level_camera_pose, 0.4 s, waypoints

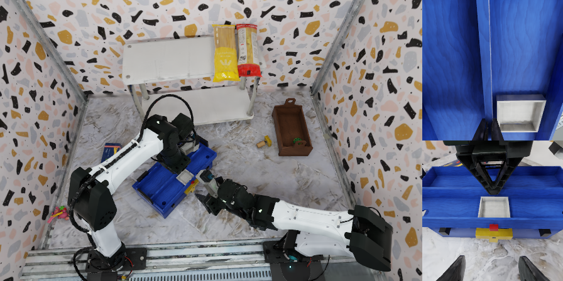R -26 804 308, -68 52 52, 62 4 78, 57. L -117 807 381, 9 100 -2, 77 -8 -63, 6. Camera 949, 0 85 53, 100 0 0
R494701327432552552562504578057 L471702345509600498577492437006

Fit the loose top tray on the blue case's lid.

R495705326434556550562503578058 L471702345509600498577492437000
